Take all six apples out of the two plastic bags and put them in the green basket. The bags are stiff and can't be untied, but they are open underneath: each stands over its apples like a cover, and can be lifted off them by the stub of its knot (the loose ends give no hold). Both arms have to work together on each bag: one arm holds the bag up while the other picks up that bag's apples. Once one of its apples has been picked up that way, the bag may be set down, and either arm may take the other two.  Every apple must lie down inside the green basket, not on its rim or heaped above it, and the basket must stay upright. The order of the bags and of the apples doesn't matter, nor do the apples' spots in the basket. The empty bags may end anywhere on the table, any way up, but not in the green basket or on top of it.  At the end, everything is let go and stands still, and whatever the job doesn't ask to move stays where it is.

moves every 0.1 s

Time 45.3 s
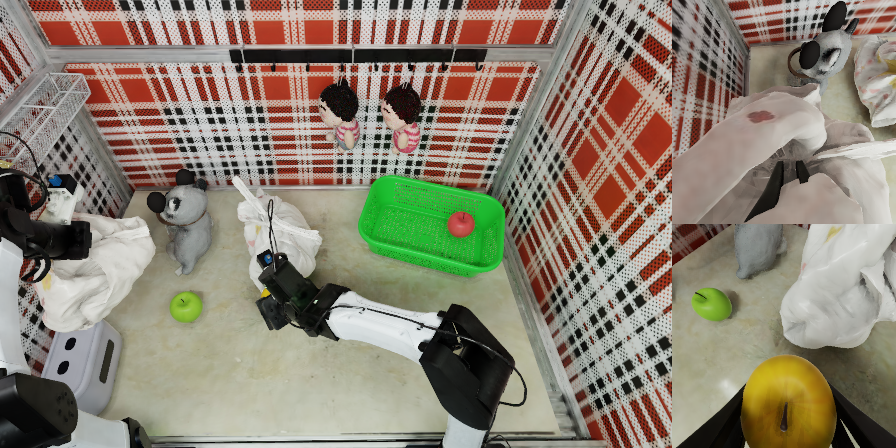C550 R467693358457573553579503561063 L380652365499583556600500501015

R545485513499510501490
R544485512499510501490
R544486510498509501490
R543485510498509501490
R544486509498508501490
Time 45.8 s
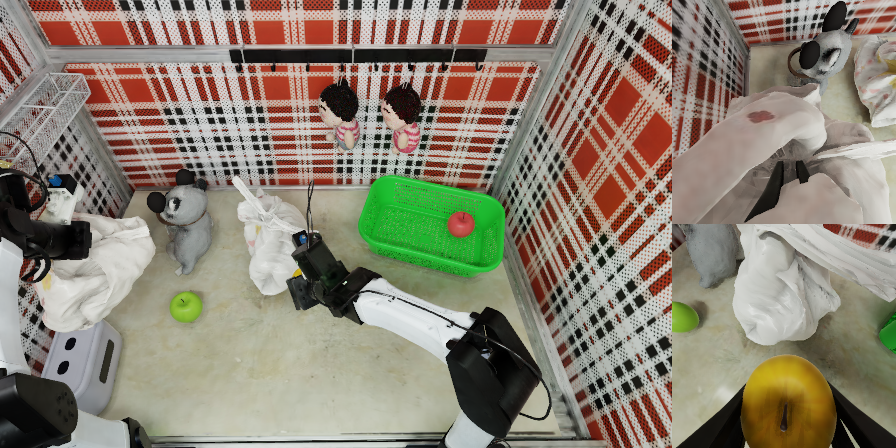C550 R485689368466574558588504547063 L380652365499583556600500501015

R543486509498508500490
R543487508498508500490
R542486508499507500490
R541484509499507500490
R540481510500507500490
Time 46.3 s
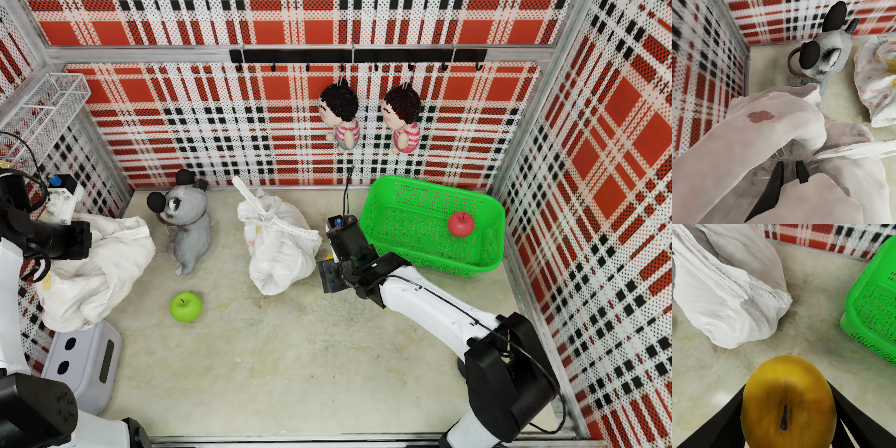C550 R502687375475577559594504534063 L380652365499583556600500501015

R539480511500507500490
R538476512501506501490
R537473513501506501490
R537473513501506501490
R536473512501506501490
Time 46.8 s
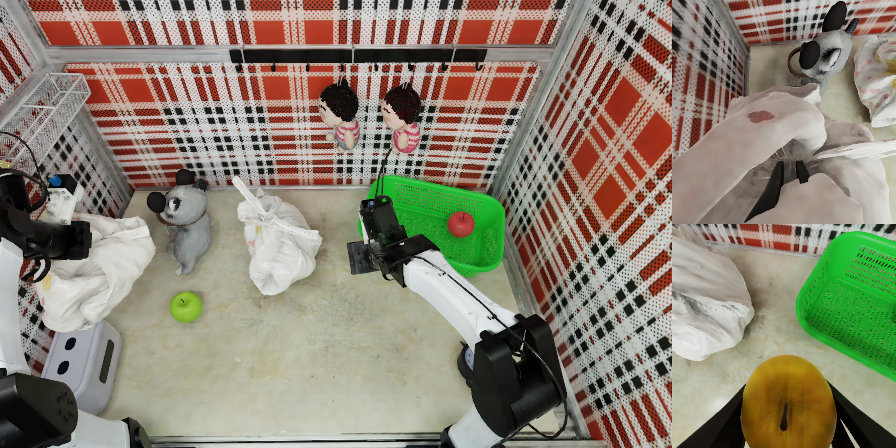C550 R519683382483579559597504522063 L380652365499583556600500501015

R536476512501506500490
R536479512500507500490
R536482512499507500490
R536485513498507499490
R536490513497506499490
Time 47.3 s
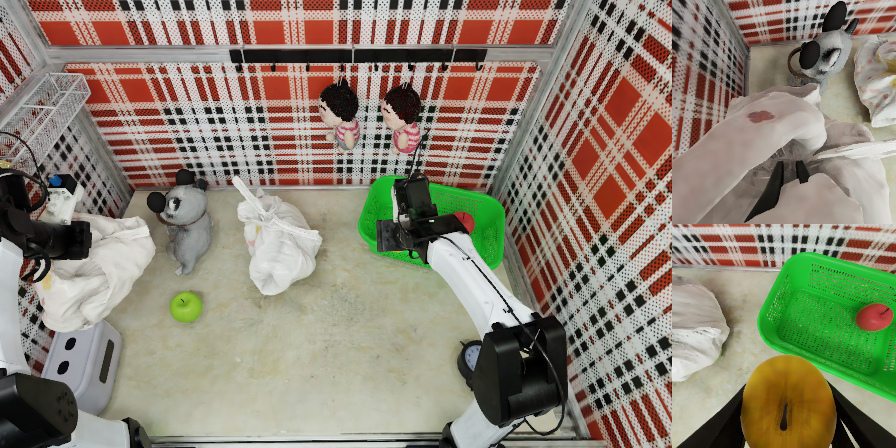C550 R535675390491579561599504509063 L380652365499583556600500501015

R536492512497506499490
R537495512497506499490
R537497512497506499490
R536500513498507499490
R536503513498507499490
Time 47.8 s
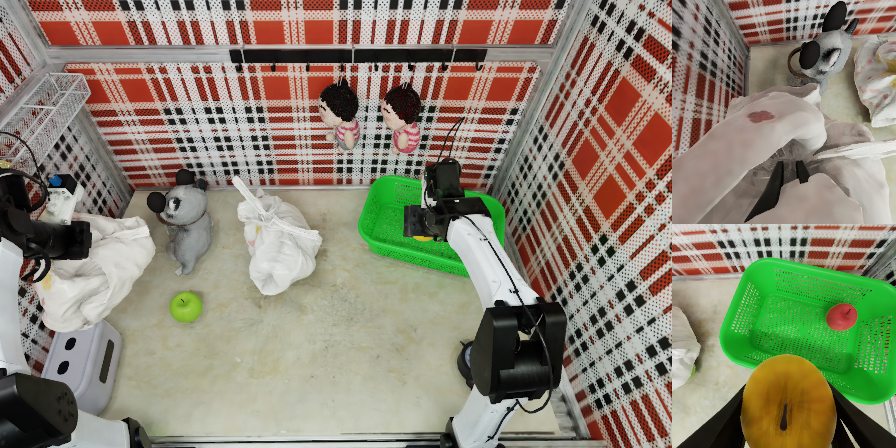C550 R552675397499581559600503497063 L380652365499583556600500501015

R535507512498507500490
R535509513499507500490
R534513513499507499490
R532514514500507499490
R530516515501507499490
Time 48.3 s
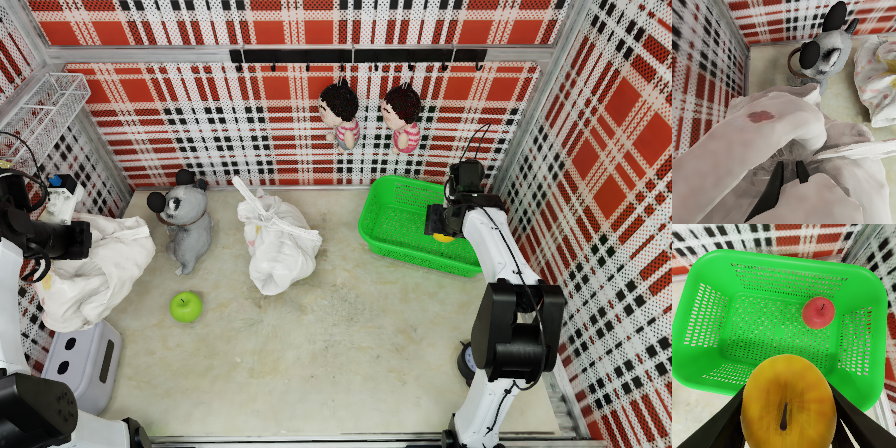C550 R567684401506584553599502485063 L380652365499583556600500501015

R530517516502507499490
R529519516502507499490
R528522516502508498490
R525525514502508498490
R523528513502509498490
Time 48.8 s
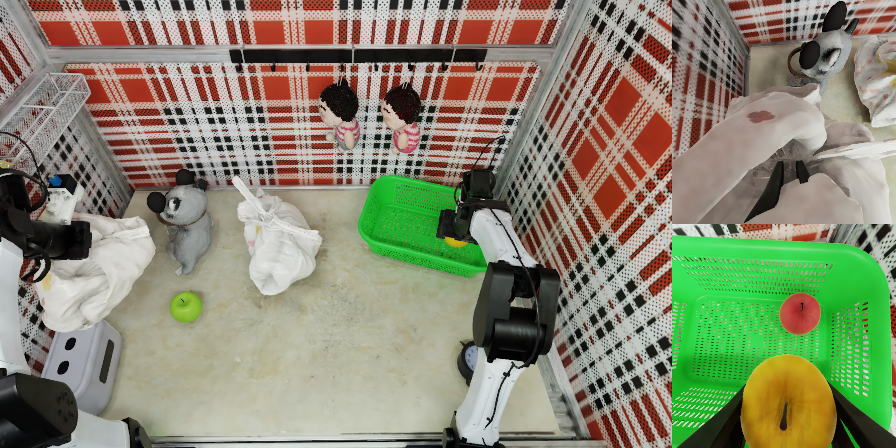C550 R578695406511586551597501476063 L380652365499583556600500501015

R519529511503507498490
R515530507503505498490
R510527504502504499490
R507516504502503499490
R505511505503502499490
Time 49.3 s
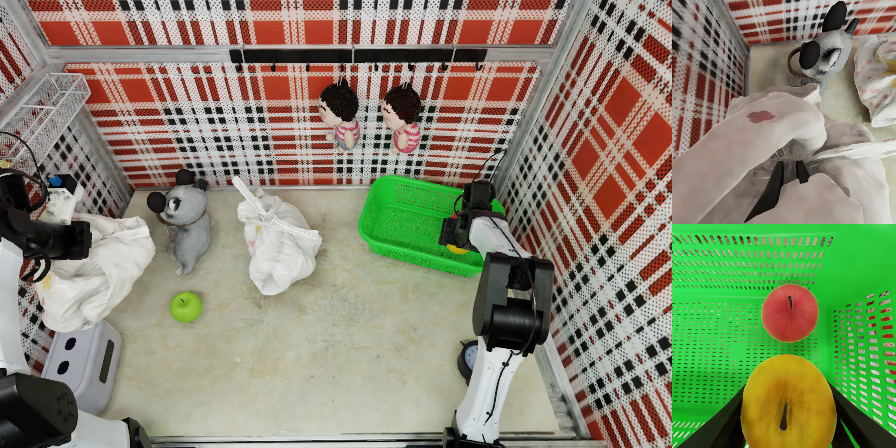C550 R582706409514585550596501472063 L380652365499583556600500501015

R504510503503502499490
R503513501
R502515499
R502514499
R502511499
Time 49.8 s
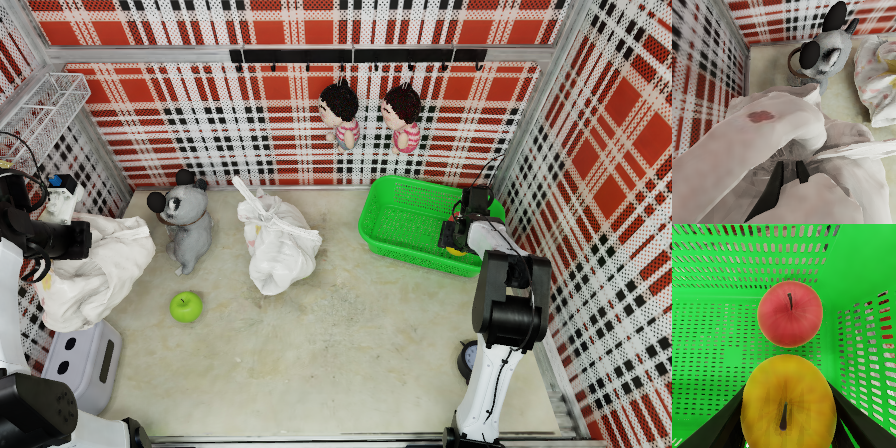C550 R583710410514584552596501472063 L380652365499583556600500501015

R502510499
R502511498
R502509498500501499530
R502507497500501499530
R502504497500501499520
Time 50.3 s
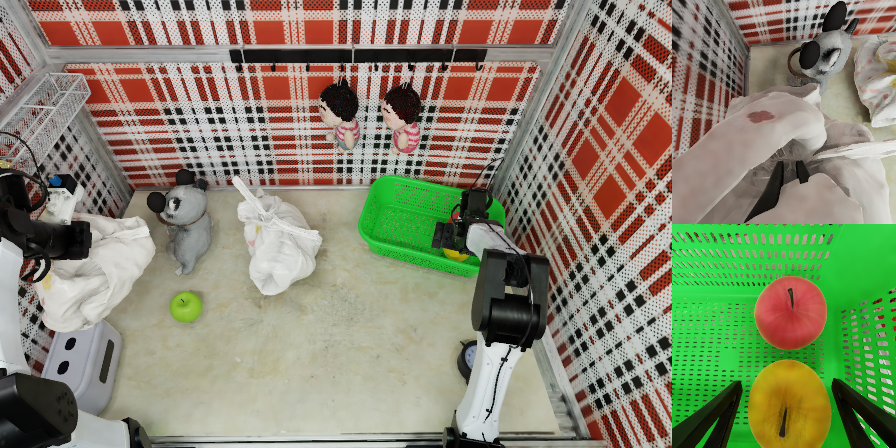C550 R583712410514584552596501472091 L380652365499583556600500501015

R501503497
R501504496
R501504496
R501503496
R501501498
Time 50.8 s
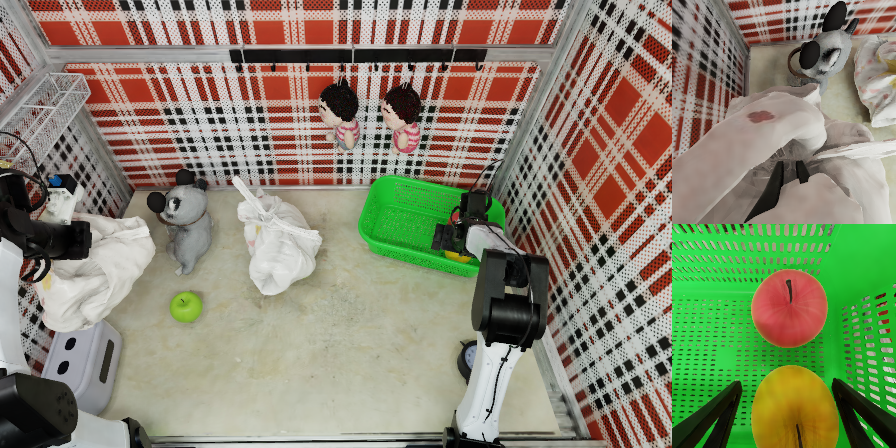C550 R583714409515584552596500472091 L380652365499583556600500501015

hold
R500498500
R500498500
R500498500
R500497500
R500497500
R500497500
R500497500
R500498500
R500498500
R500498500
R499474497
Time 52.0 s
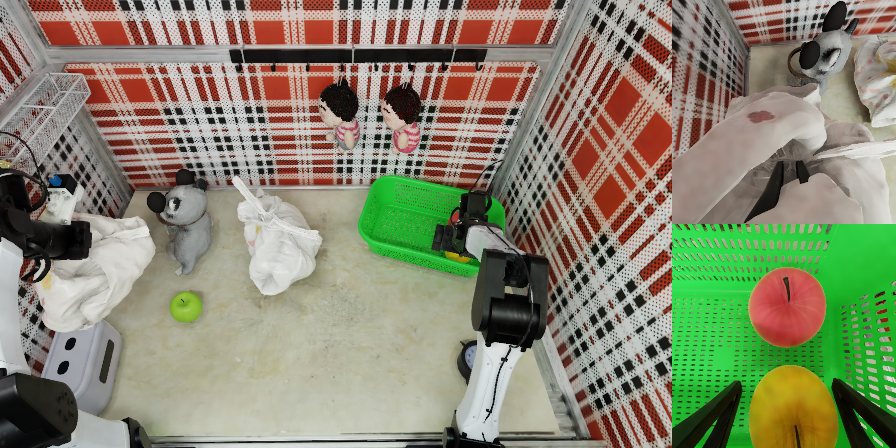C550 R583714409516584551596500471091 L380652365499583556600500501015

R498451495
R494429492
R491414493503500500500
R481426488503498500500
R472449482500495501500
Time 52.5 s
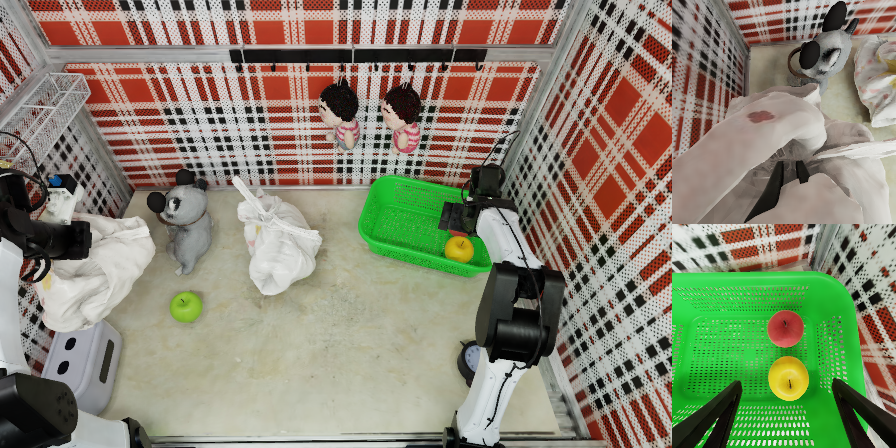C550 R582688408516581556596501471091 L380652365499583556600500501015

R461473479497491501500
R456484480497489502500
R455487481499488502500
R454489481501488502500
R453490482502488502500
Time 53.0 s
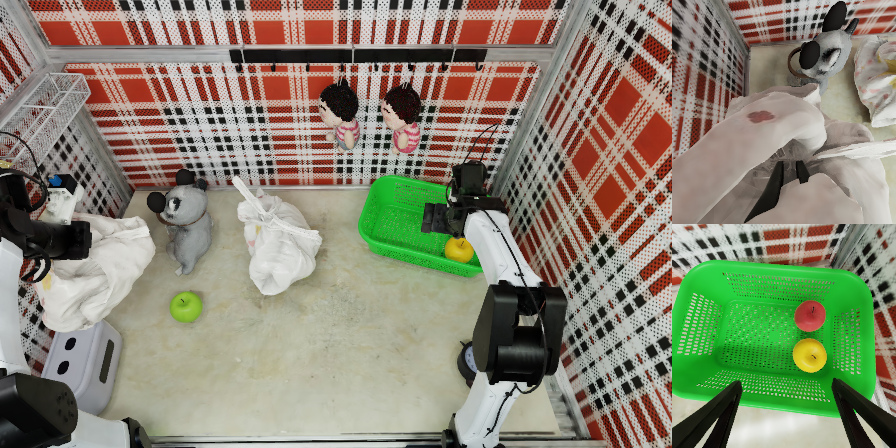C550 R567682401509582557598501482091 L380652365499583556600500501015

R452491483502487502500
R452491485503487502500
R453491486504487502500
R453492485505488503500
R453493485505488503500
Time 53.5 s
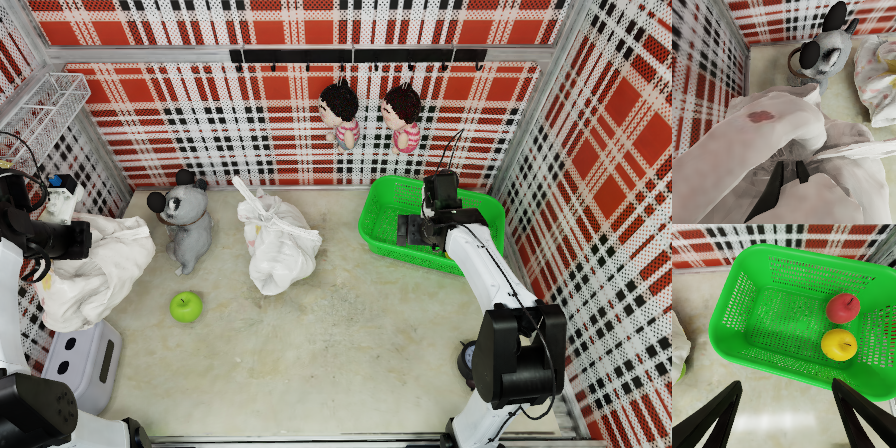C550 R550680393500581559600502497091 L380652365499583556600500501015

R453494485506488503500
R453494486506488503500
R454496485506488503500
R455496485506488503500
R455498484505489504500
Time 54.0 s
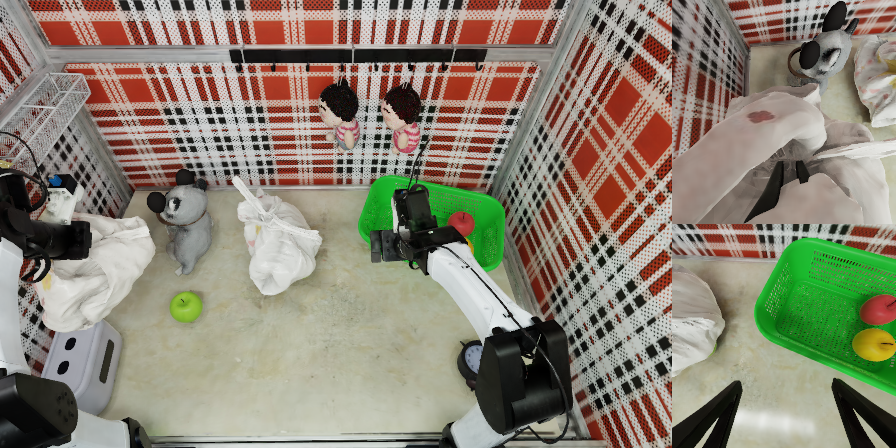C550 R533681386489579561599504513091 L380652365499583556600500501015

R455499484505489504500
R456501484506489504500
R457502483506489503500
R457502483506489503500
R457501484506489503500
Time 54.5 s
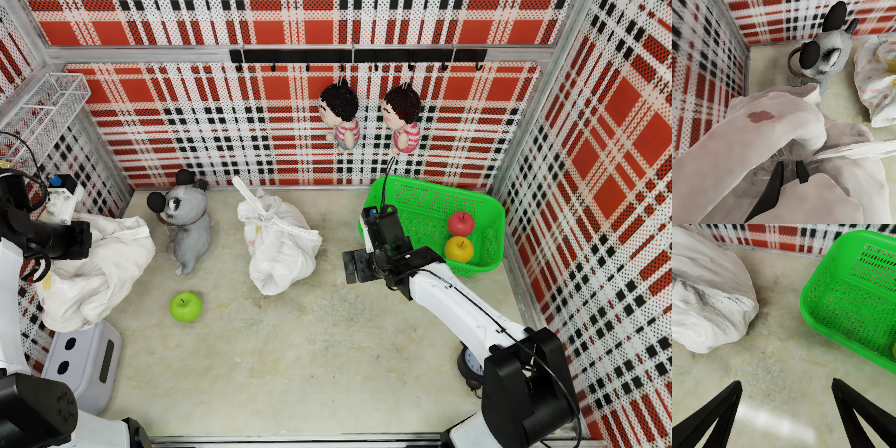C550 R516685377478576560596506528091 L380652365499583556600500501015

R458502485507490503500
R459503485507490503500
R458503486507490503500
R457501488507490504500
R456501489507491504500
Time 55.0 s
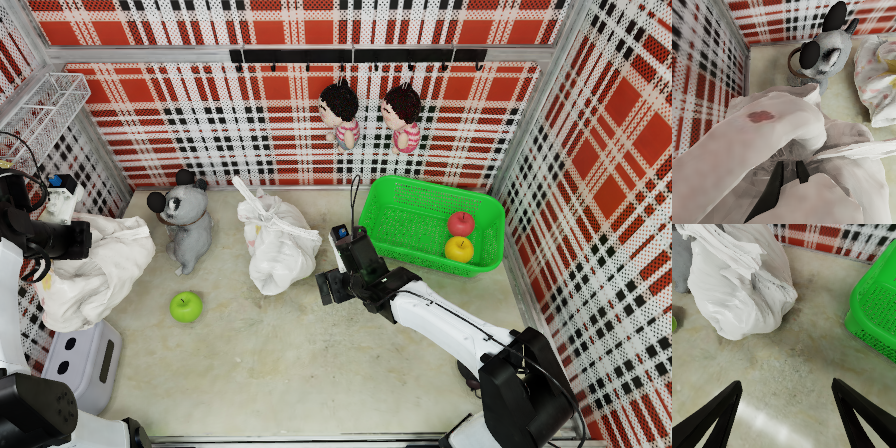C550 R500688369467573560590506542091 L380652365499583556600500501015

R455504490506491504500
R455508491505491503500
R455513492504490502500
R455515492504490501500
R454514492504490501500
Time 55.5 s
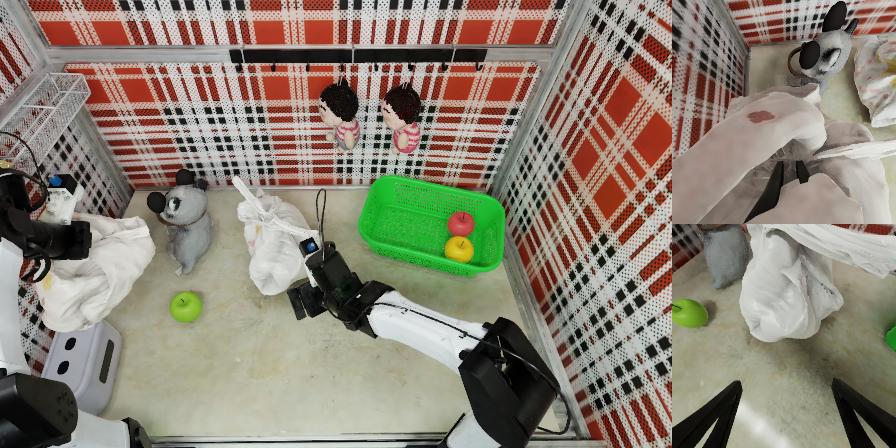C550 R485690364457569558584507553091 L380652365499583556600500501015

R453512494505490501500
R451509496505489502500
R449504499506489503500
R446500501507489504500
R445499500507488504500
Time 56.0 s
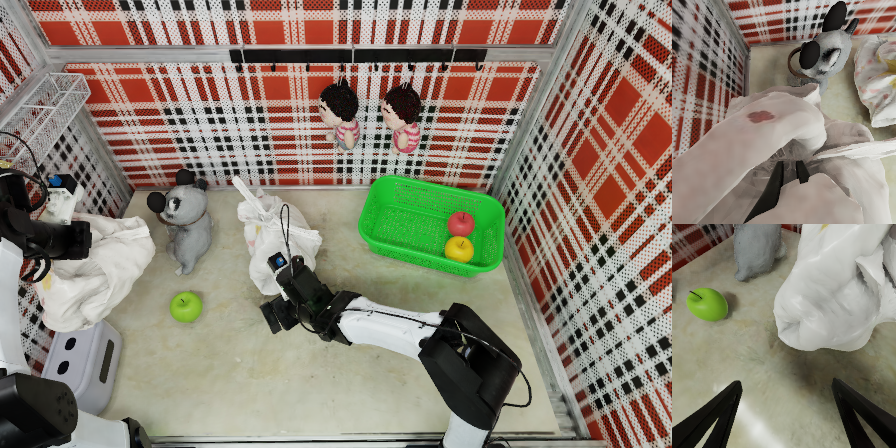C550 R469697361451568554577506563091 L380652365499583556600500501015

R445501499507487504500
R445503499506487504500
R445504498506486504500
R444504497506486503500
R444504496506485503500
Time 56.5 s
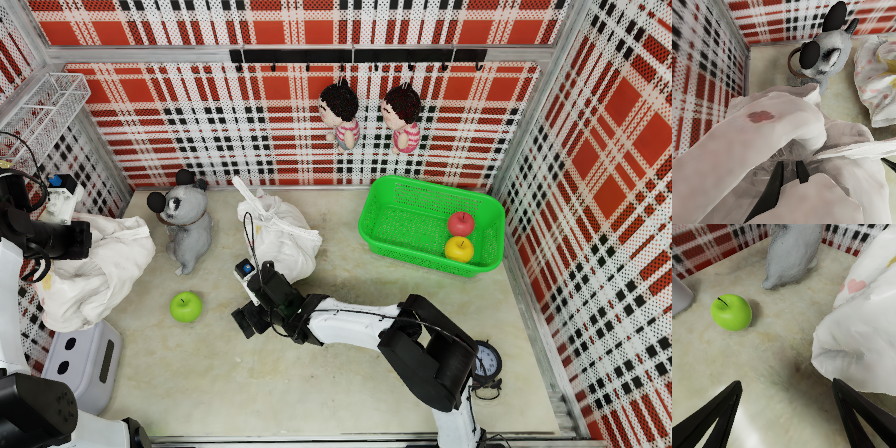C550 R450701361442564550568503574091 L380652365499583556600500501015

R444504495505485503500
R444506494505485503500
R448507493504486503500
R453507493504487503500
R460507493504488502500
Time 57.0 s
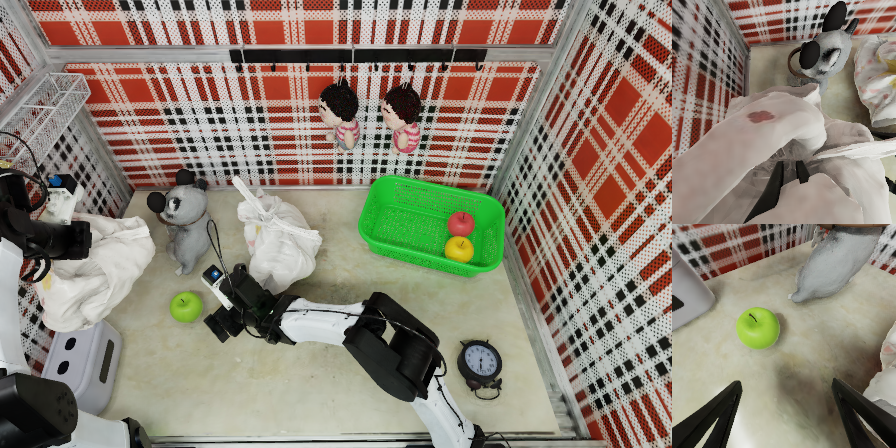C550 R433704360434561545557502582091 L380652365499583556600500501015

R471504494503491502500
R474503494503492502500
R476503494502493502500
R475504495502494502500
R476506494502494501500
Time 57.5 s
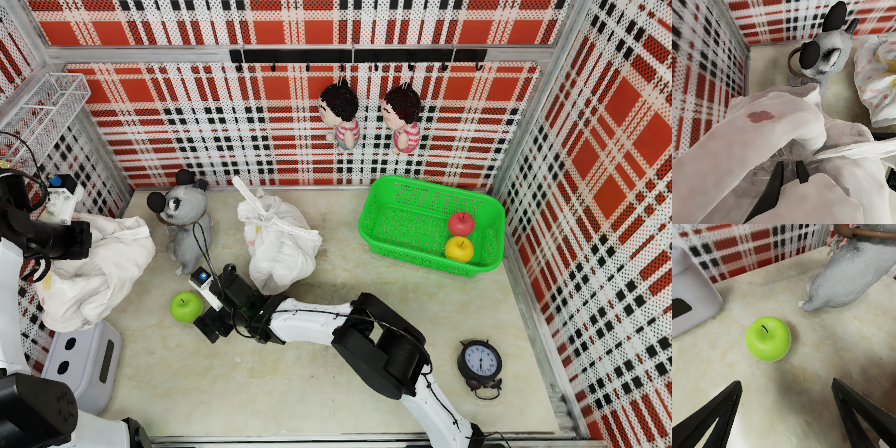C550 R427704360431559543553501585091 L380652365499583556600500501015

R479506493501494501500
R480506494501494501500
R481506494501494500500
R481507494501494500500
R484508492501495500500
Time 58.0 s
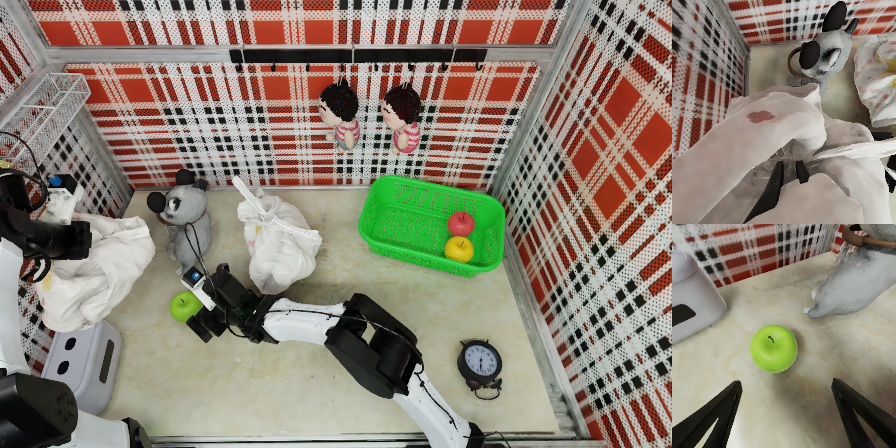C550 R423704360430557542552501586091 L380652365499583556600500501015

R487509491500495499500
R490509492500496499500
R491509494500496499500
R491508494500496499500
R491508494500496499500
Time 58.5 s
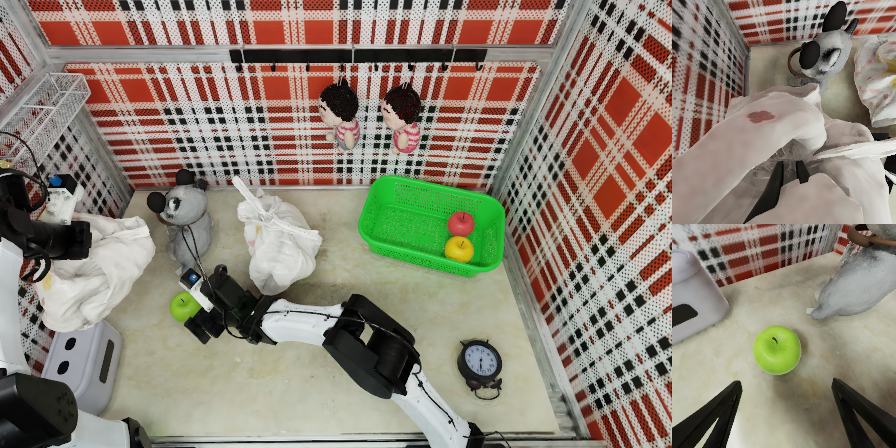C550 R422704359429557541550500586091 L380652365499583556600500501015

R492508494500496499500
R495505495
R498501498
hold
R500498501
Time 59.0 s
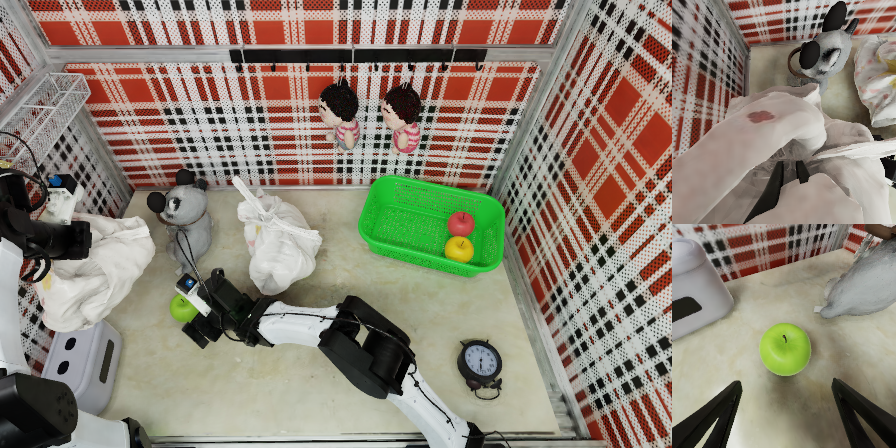C550 R420706358428558539547500588091 L380652365499583556600500501015

hold
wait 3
R490506506
R480513510
R471520514
R472529513
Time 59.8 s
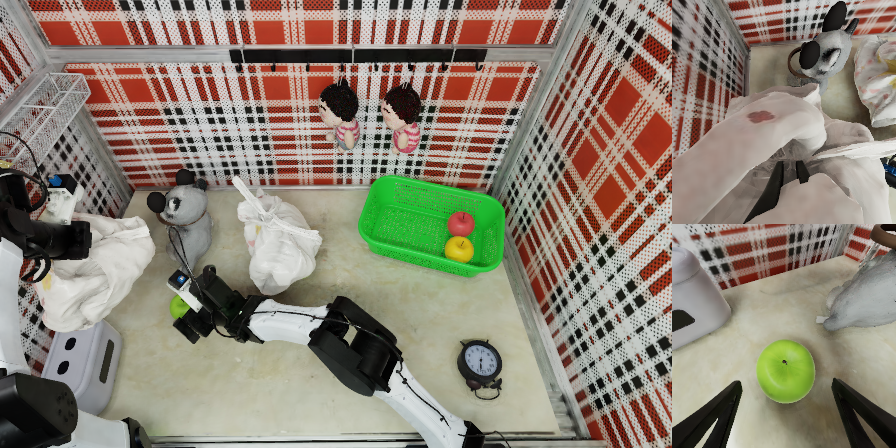C550 R414707361427556539547500588091 L380652365499583556600500501015

R478528510499501497500
R482524507
R488516504
R491510502
R496508500499501499460
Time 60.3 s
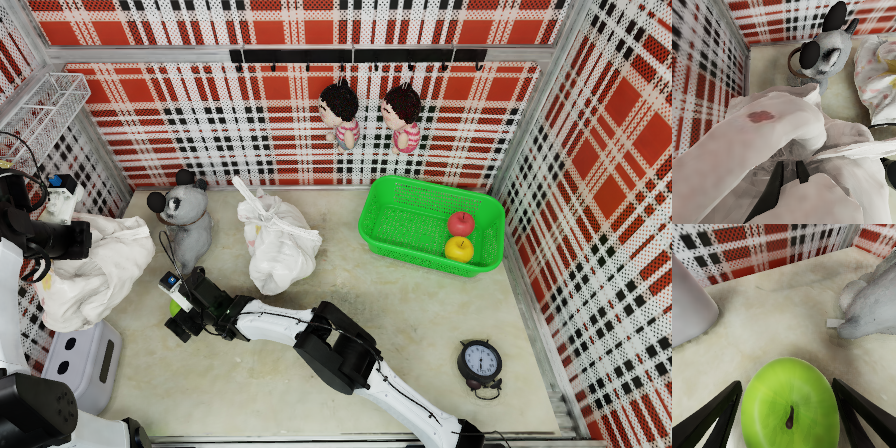C550 R406715365427557539547500588091 L380652365499583556600500501015

R499506499499501499460
R501507499499501499478
R500507499499501499489
R500506499499501499489
R500506499499501499489
R510496493
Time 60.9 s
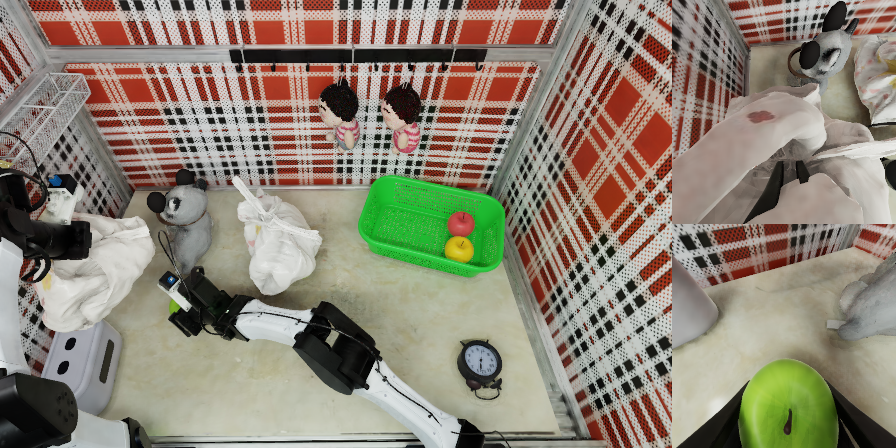C550 R405715365427557539547500588063 L380652365499583556600500501015

R520486488
R530477484
R535469482
R536461488
R535453493501502503490
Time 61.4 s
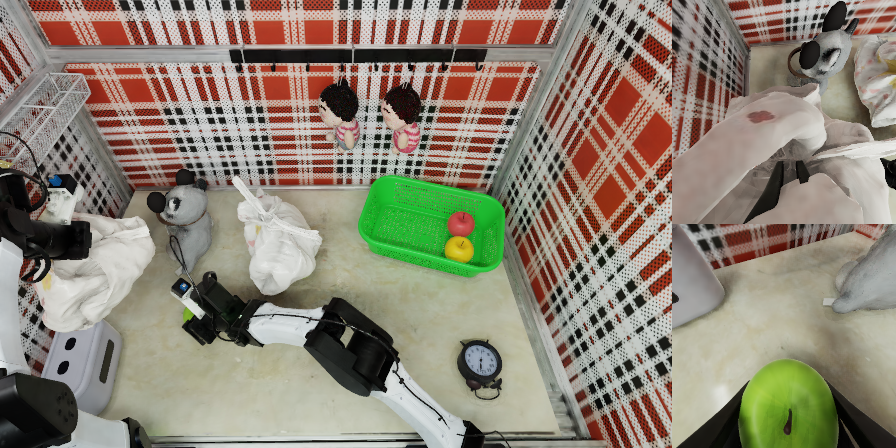C550 R417714358431562537547500588063 L380652365499583556600500501015

R537448500502505504490
R538448504502508505490
R542453511502511505490
R546459515502513504490
R547464517502513503490 L511508496
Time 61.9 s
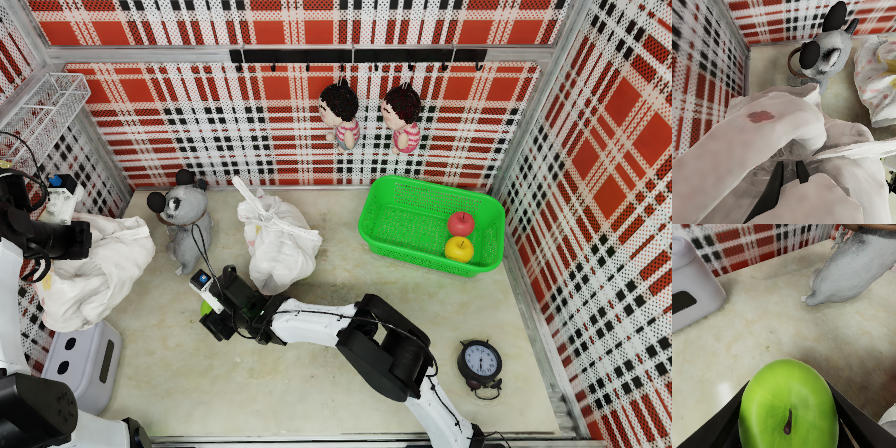C550 R429704357433562541552501585063 L380652365499583556600500501015

R547464517502513503490 L522516491
R548464516501513503490 L530522486
R549465514501513503490 L532519486
R550467513501513503490 L528517488504497501490
R550469512501513502490 L526518490504496501490
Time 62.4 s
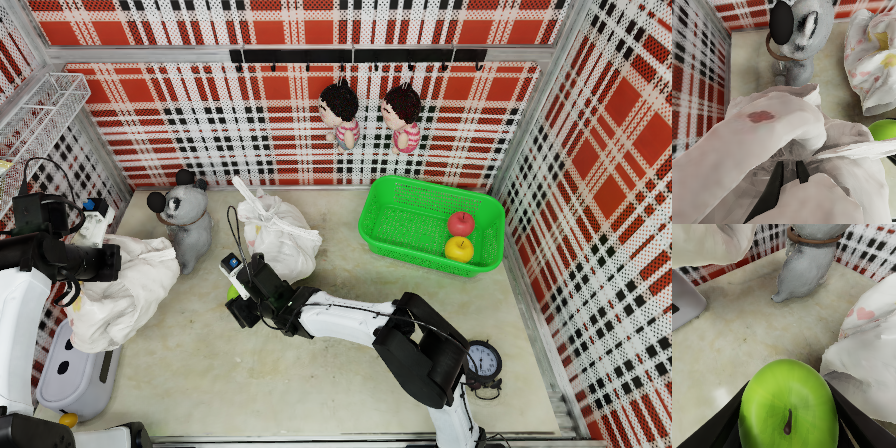C550 R447695362439562550565501576063 L393662359502584553600499498015

R550471512501513502490 L525521491503495501490
R550471512501513502490 L525521492503495501490
R551473511501513501490 L524522492503495501490
R552473511500513501490 L523522492503495501490
R552474510500513501490 L523523492504495501490
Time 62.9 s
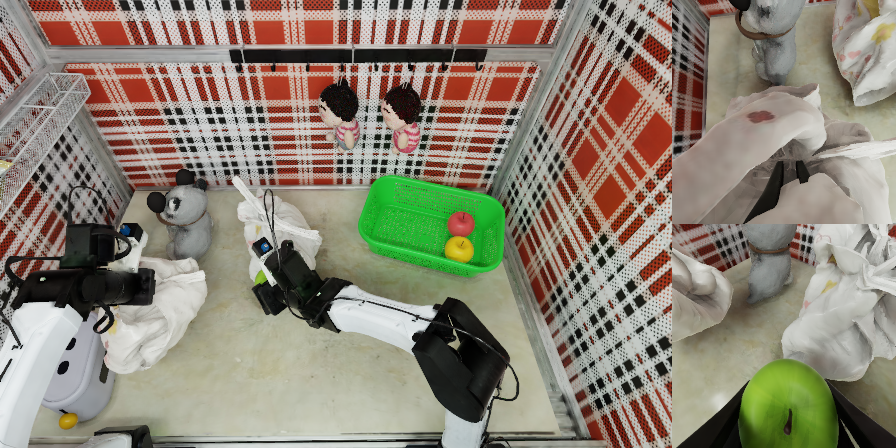C550 R464687367447562558575502566063 L406673353502585553600499497015

R552475509500513501490 L523523492504494501490
R552477508500513500490 L521525493504494501490
R552478507500512500490 L519525494504494501490
R553479507500512500490 L515529496504494501490
R554480506500512500490 L512531498504494501490
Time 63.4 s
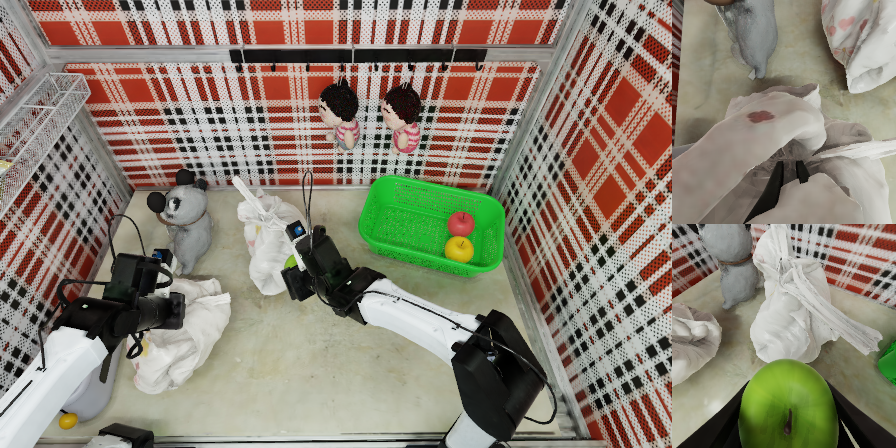C550 R481680371455563564583503555063 L417686348502585553600500496015

R553480506500512499490 L506534501504494500490
R552481506499512499490 L501535504505494500490
R552483507499512499490 L499521507505495500490
R552484509499512500490 L499507508506496500490
R550484510500512500490 L500496510506497500490
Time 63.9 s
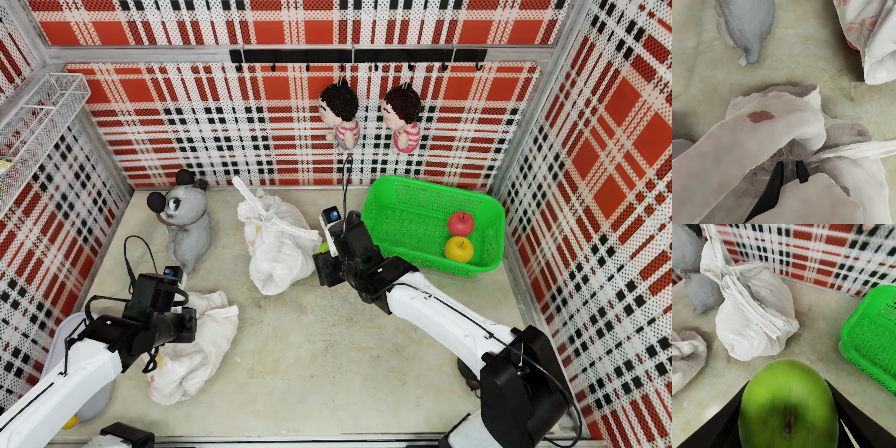C550 R497676376465565568590502544063 L418697347500585553600500500015

R548483512501511501490 L498498506504497501490
R545483513501510501490 L497500503502498501540
R544483516502510501490 L497501501501498501540
R542482518502509501490 L498501500501499501540
R539482521503508501490 L498501499500499501521
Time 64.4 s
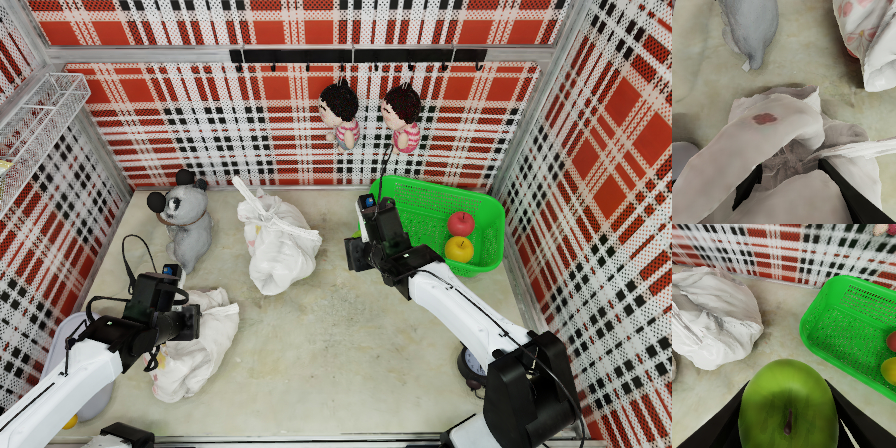C550 R517675384479567571596502527063 L418697348499583556600500501063

R537486524502508501490 L499501499500499501516
R536493526501508500490 L500500500500500500506
R534500527500508500490 L500486498
R533502527500508499490 L500472497
R532502529501508500490 L500459496500500500505
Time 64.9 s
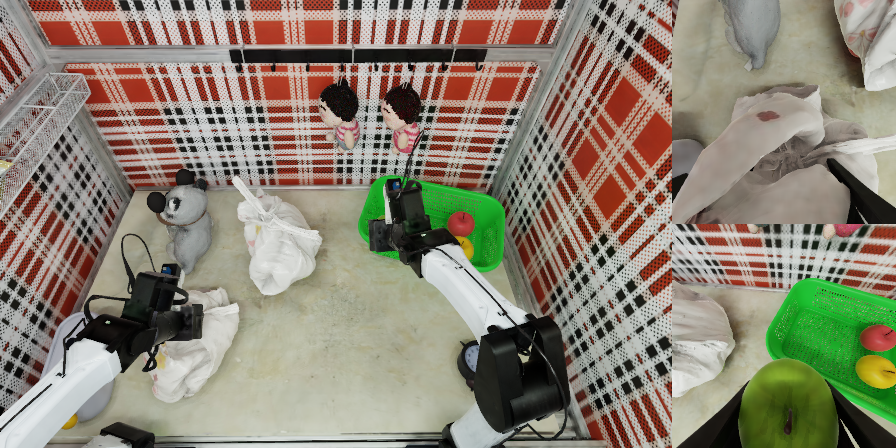C550 R531676395488568572599502513063 L417693348498583556600501502074

R530500531502508500490 L501451496501500500505
R530501533502508500490 L500454493499501500505
R530500534503509500490 L499459489497501501500
R530499535504509500490 L501462493499507499500
R531500534504509500490 L505462497502514498500
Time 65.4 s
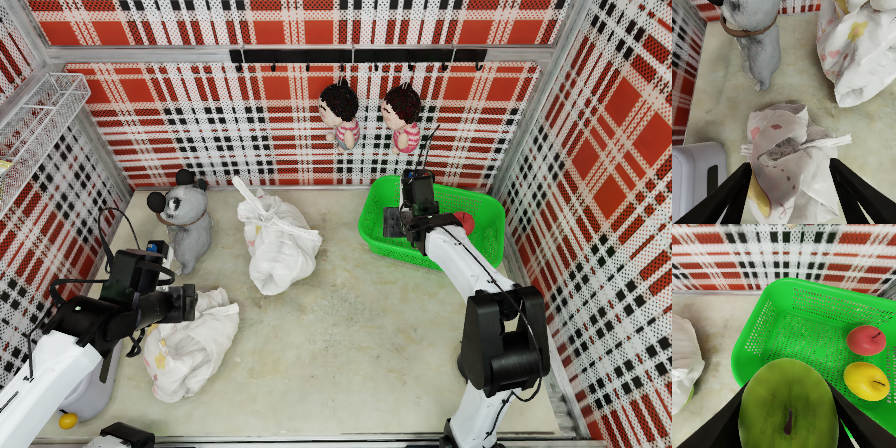C550 R541682407497570571600502503063 L418675349501580560600499500080

R532501535504510500490 L512468507504520497506
R533502535504511499490 L518470516506524496506
R533503534504512499490 L525474524507527496506
R534504533504512499490 L529477531508528495500
R535506532503513499490 L531476535510529494500
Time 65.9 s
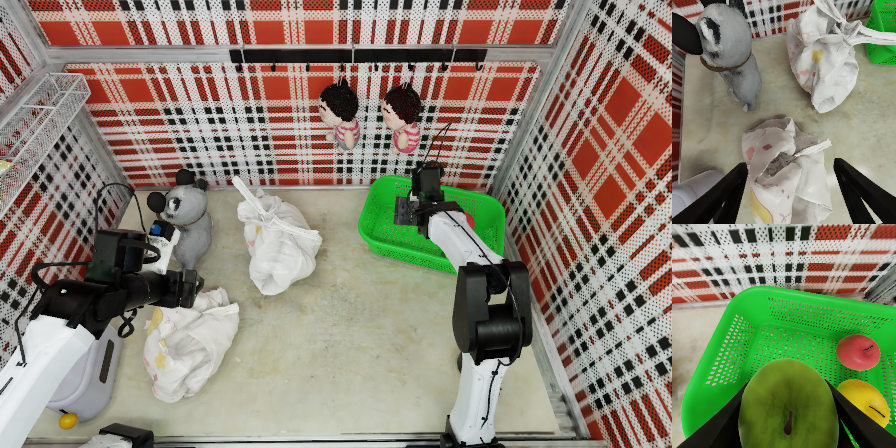C550 R551688419505571570600501492063 L422668354516577562598496480088

R536507532503513499490 L531472537512529494500
R535510530503513499490 L531473538514529493505
R535513528502513499490 L532476538515529493505
R533517525502513499490 L532485538515529493500
R532519524502513499490 L532490538515529493500
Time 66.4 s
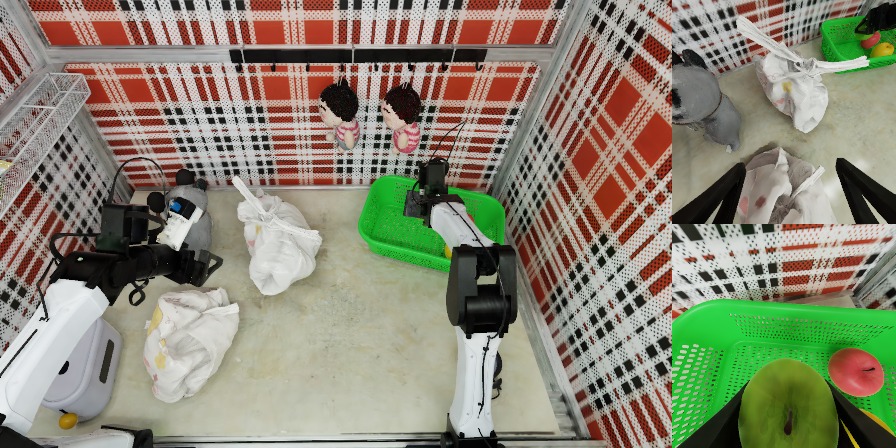C550 R562698431515572568598500478063 L432665369541569560586492450092

R527525519503510499490 L532493539516529492500
R523527517504507499490 L531493539517528492500
R518516512504505499490 L524488528515522493500
R514514510504503499490 L522486525515521493500
R512512508505503499490 L520485523514519493500
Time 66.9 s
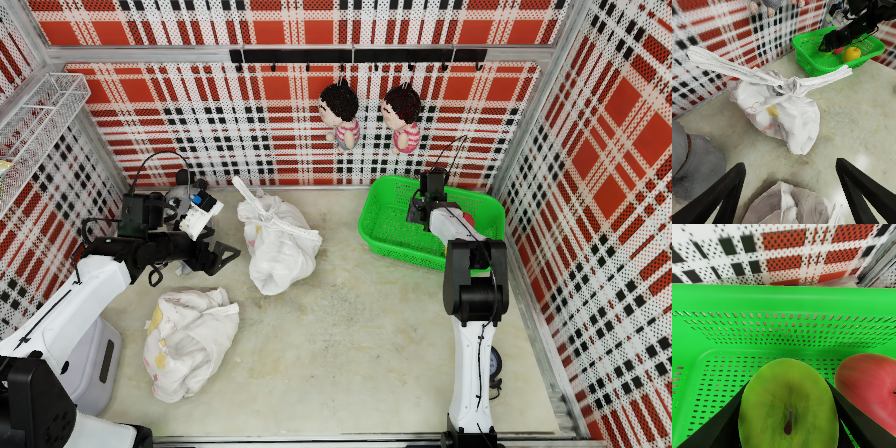C550 R567710435519573566596500473063 L439669379557561554573492432092

R511514508505503499490 L519487525513519494500
R510513504503503499490 L514491519510515495500
R510510501502503499530 L512491515509513496500
R510504499501503499530 L511490512508511496500
R510500499502503499520 L511490513508510496500
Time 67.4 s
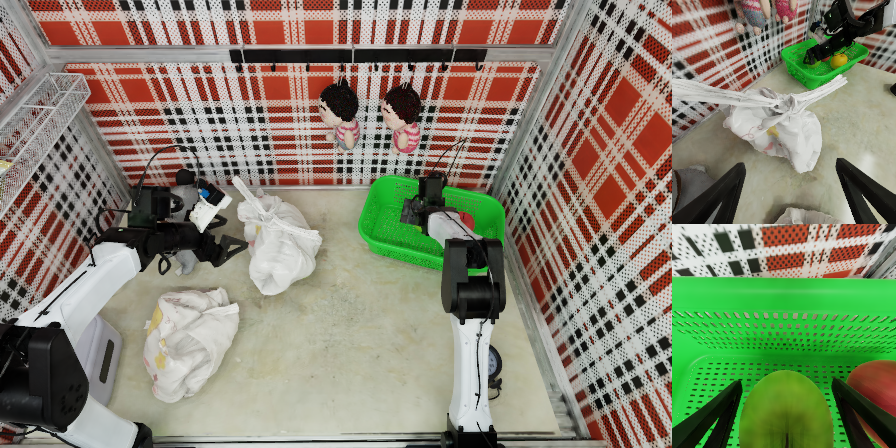C550 R567713438519571568596500473091 L444669386567554551562496422092

R510500499501503499500 L510492513507509496500
R510501498 L510494511506509496500
R509501497 L510493511506509497500
R507501498 L510492511506508497500
R503499499 L510492510505508497500
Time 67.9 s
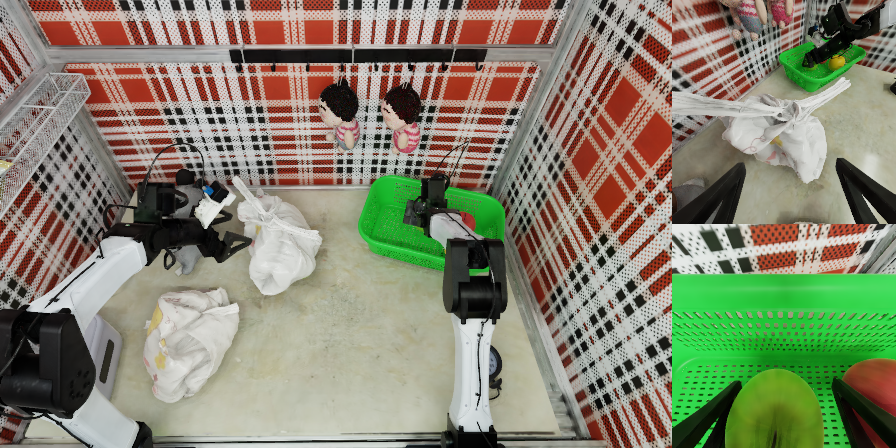C550 R569714437521570568596500471091 L446670390570552549559497419092

R500497500 L508492507504507497500
R500497500 L507492504504507497500
R500497500 L506492502504506497500
R499497500 L506493502503506497500
R499497500 L506493502503505497500
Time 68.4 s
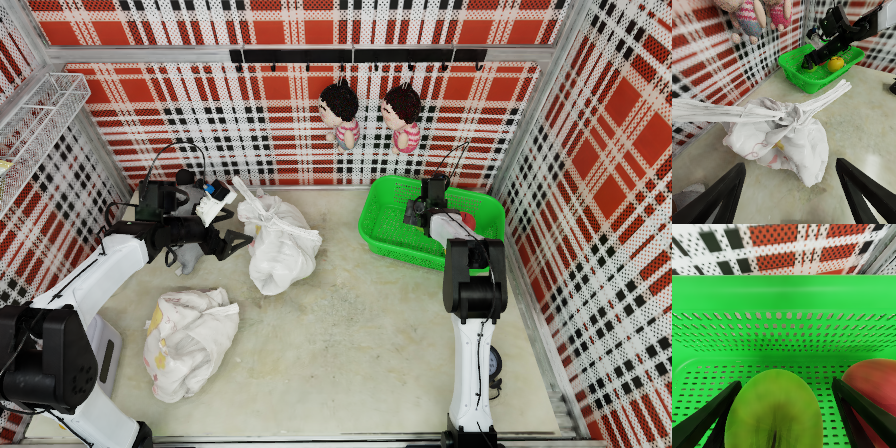C550 R569714437521570568596500470091 L446670391571551549558498418092

R499498500 L505493502503505497500
R499498500 L505494501502504498500
R499498500 L503496501502503499500
R500497500 L502498500
R500498500
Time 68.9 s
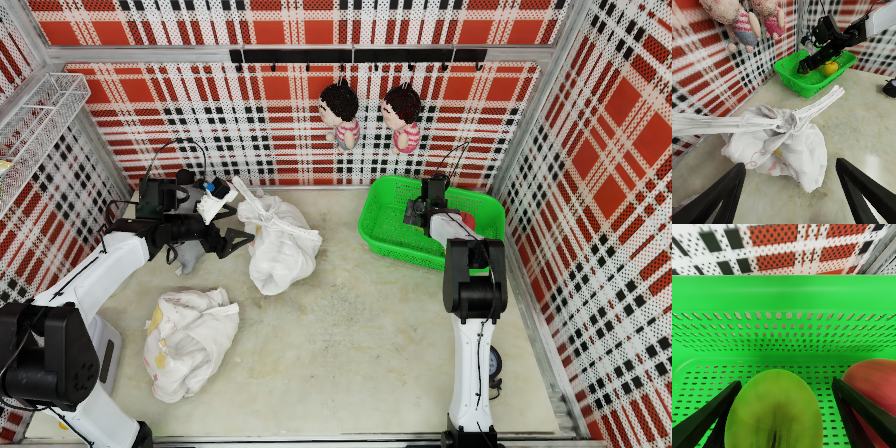C550 R569714437521570568596500470091 L448668391574548547554499416092

R500498500
R499498500
R500498500
R500498500 L508507508499500500484
R500498500 L516514515499501500484
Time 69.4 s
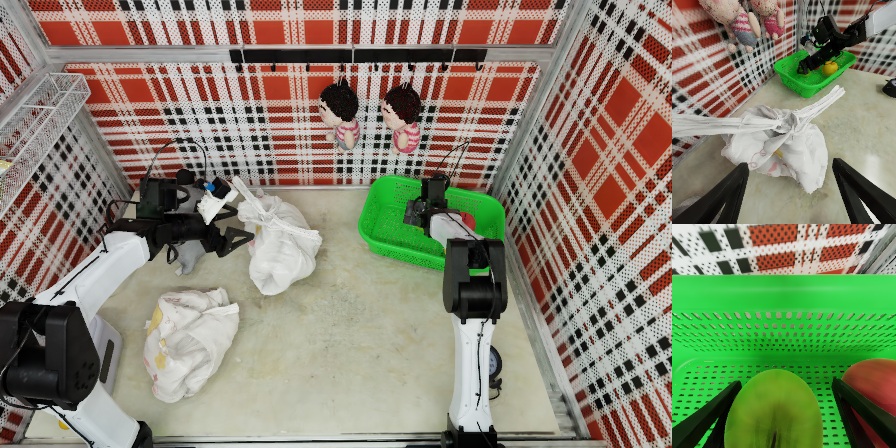C550 R569714437521570568596500470091 L449669392574548546553499415081

R500498500 L523519522500502500475
R500498500 L527520522500501500484
R500498500 L527517522500500500491
R500498500 L526514523
R499498500 L522511522501497500500
